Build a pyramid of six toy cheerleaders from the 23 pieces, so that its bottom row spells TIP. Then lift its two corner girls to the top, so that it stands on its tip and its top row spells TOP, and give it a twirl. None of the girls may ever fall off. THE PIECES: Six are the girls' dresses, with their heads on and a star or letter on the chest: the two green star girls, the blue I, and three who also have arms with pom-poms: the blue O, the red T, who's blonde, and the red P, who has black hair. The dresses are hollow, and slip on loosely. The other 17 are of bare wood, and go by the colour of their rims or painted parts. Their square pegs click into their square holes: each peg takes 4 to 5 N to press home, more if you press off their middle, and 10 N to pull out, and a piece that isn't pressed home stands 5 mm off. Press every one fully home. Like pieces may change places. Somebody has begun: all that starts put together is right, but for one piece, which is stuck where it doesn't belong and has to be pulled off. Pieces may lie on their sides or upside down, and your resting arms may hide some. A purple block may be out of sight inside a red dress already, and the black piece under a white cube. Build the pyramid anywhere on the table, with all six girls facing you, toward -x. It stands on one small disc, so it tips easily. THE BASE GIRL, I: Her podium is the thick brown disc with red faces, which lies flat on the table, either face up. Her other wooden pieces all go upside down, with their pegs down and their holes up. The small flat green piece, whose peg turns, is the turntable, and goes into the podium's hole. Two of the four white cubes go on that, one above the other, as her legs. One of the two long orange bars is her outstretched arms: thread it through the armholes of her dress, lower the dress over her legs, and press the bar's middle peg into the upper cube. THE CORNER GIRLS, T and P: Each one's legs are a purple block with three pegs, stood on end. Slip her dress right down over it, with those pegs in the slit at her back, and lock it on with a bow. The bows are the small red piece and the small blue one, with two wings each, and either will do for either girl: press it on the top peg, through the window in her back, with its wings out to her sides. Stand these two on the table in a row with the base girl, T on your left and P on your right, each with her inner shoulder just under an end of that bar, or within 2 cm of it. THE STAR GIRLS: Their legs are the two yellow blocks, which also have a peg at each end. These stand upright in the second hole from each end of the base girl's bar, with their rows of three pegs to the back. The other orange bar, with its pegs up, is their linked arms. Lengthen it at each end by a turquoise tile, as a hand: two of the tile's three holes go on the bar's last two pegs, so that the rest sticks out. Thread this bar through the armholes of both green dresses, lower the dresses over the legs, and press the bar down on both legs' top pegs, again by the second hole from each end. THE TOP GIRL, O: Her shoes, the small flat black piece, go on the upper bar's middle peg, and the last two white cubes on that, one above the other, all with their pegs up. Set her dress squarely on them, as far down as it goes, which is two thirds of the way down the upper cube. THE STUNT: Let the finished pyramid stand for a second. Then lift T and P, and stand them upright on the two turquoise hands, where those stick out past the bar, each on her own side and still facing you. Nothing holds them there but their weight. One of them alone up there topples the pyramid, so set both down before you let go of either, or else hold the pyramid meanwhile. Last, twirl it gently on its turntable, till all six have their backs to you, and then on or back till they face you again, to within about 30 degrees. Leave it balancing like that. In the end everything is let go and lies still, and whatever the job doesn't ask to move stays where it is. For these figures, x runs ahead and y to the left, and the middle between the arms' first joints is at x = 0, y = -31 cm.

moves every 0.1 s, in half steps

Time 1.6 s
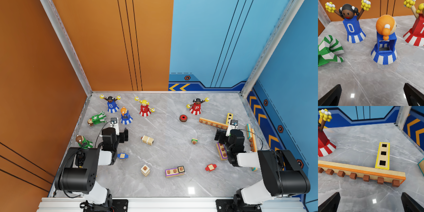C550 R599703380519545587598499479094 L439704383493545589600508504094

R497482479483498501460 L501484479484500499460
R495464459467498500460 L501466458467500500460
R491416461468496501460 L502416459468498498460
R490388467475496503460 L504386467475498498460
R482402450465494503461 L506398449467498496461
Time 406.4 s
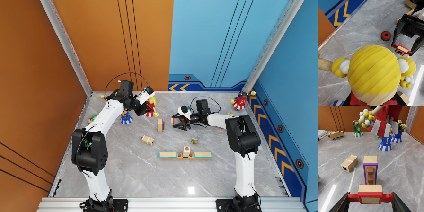C550 R519696387403526500500501600063 L489674396560569540555501416040

L540442430505564482490
L542468441504562479490
L546490451503562476490
L549514457501558472490
L551518464503556469490
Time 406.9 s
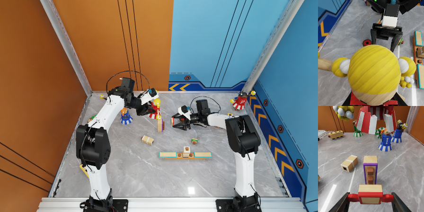C550 R519696387403526500500501600063 L497672390576562518522501402040

L539502468503542473490
L533494474504534474490
L531488474503528476490
L530492479502526475490
L528496482500524478490
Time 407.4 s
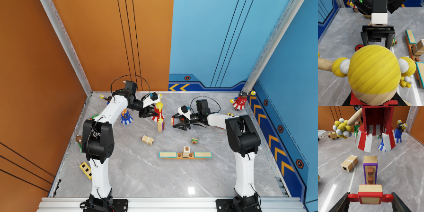C550 R519696387403526500500501600063 L500676390582556508508502400040

L522496481497518482490
L516490479498512485490
L513488475495510485490
L513492475494508487490
L510500473490508489490
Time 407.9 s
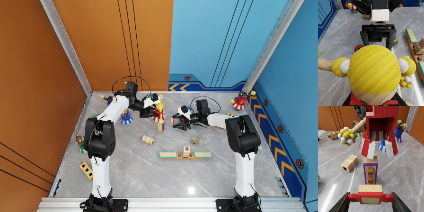C550 R519696387403526500500501600063 L502679391584554506505503400040

L511502471490508489490
L510500473490508489490
L510498473490508489490
L508496472490508489490
L508496472490508489490
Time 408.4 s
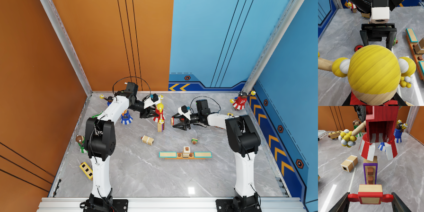C550 R519696387403526500500501600063 L502680391584554506505503400040

L508494472490508489490
L508494472490508489490
L508494472490508489490
L508494472490508489490
L508494472490508489490
L508496472489506491490
L507496478491504492490
L504492486494504494490
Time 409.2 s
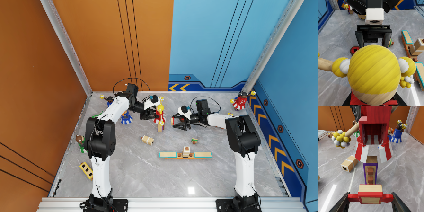C550 R519696387403526500500501600063 L502680388585552502503499400040

L504488490
L503490492
L503490495
L502490497
L502490497
L502490497
L502490497
L502490497
L501490498
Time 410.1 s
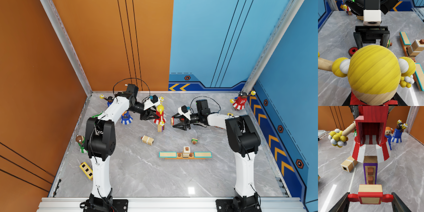C550 R519696387403526500500501600063 L503680388586551501502498400040

L501490498
L503490499
L503492499
L502490501
L503498502504500498490
L504502505505500496490
L504504505507502497490
L503506502505502496490
L504510500502502497490
L505516496
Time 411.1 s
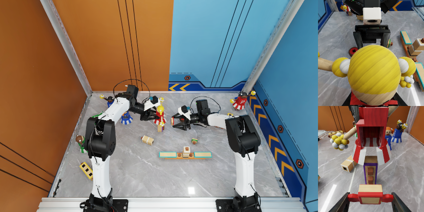C550 R519696387403526500500501600063 L503682388586550501502499400040

L503516495498500499490
L504510498
hold
hold
hold
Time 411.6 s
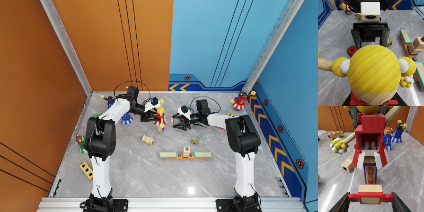C550 R519696387403526500500501600063 L503683387586551500501499400040

hold
hold
hold
hold
hold
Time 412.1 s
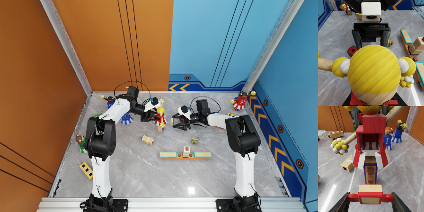C550 R519696387403526500500501600063 L503684387586550501501499400040

hold
hold
L500504500501502498490
L499510502
L499516502
L496522502
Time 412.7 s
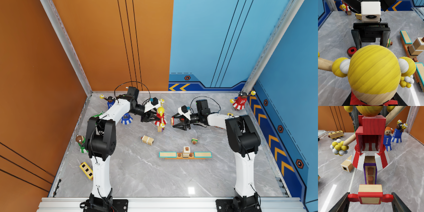C550 R519696387403526500500501600063 L504684387587550500501498400040

L496522502
L496522502
L498522503
L497526505506502499490
L498528506
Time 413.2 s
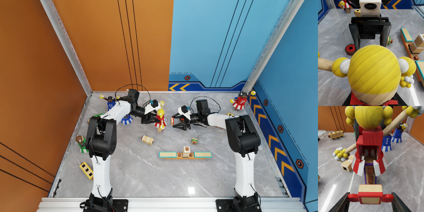C550 R519696387403526500500501600063 L504689387587549500501497400040

L498530503
L498528503
L498530503
L498530503
L498528503
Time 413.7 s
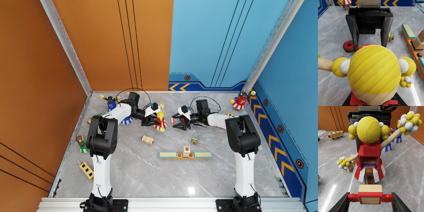C550 R519696387403526500500501600063 L504693387587549500501498400040

L498520503
L497518505
L498518503
L497522501
L498524499500500500490
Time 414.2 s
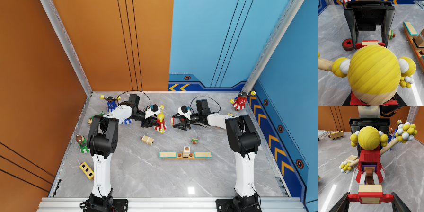C550 R519696387403526500500501600063 L504697387587549500501498400040

L500522500
L499514502
L499510502
L499506502
L499504502
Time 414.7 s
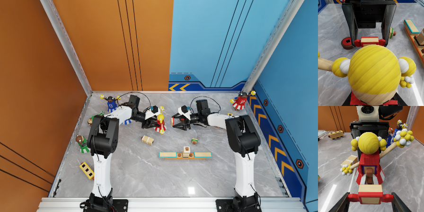C550 R519696387403526500500501600063 L504699387587549500501499400040

L497504501
L497504501
L497504501
L497504501
L497504501
L497504501
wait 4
R492500502
R485502505
R479504503
R472506503
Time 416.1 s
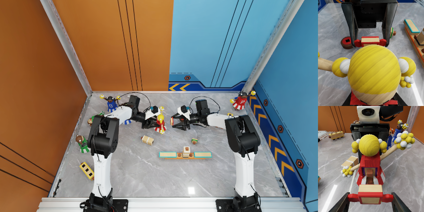C550 R518695387403525499500502600063 L504699386587549500501499400040

R472510503
R475514506
R480518509
R482524505
R482528503
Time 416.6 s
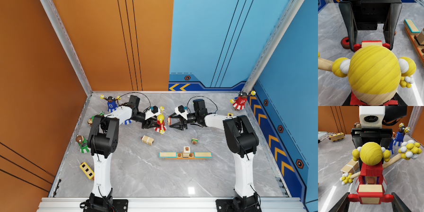C550 R514694386403524499499500600063 L504699386587549500501499400040

R481532500
R487532501
R491530504
R496530507
R497530505
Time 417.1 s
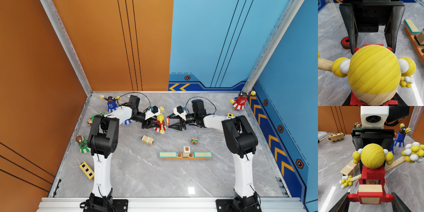C550 R512694386403524499499500600063 L504699386587549500501499400040

R497532505496502495490
R497532505496502495490
R497530505496502495490
R497530505
R497530505
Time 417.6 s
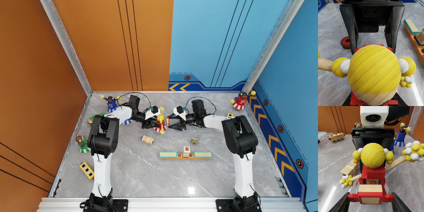C550 R512694385403525499499501600063 L504699386587549500501499400040

R496530507
R496530507
R496530507
R496530507
R496528507
R497528505
R497522505
R497514505
R497512505
R498512503
R498512503
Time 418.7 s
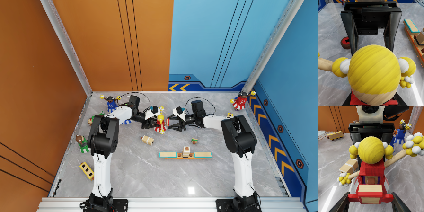C550 R512697386403526499500502600063 L504699386587549500501499400040

R498510503
R496508502
R496508502
R498508503
R498508503
R498508503
R498510503
R495512504503500499490
R495512504
R495510504
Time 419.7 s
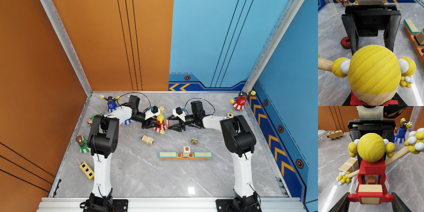C550 R512698386404526499500502600063 L504699386587549500501499400040

R497506505
R497504505
R497504505
R497504505
R497504505
R497504505
R497502505
R498500503
hold
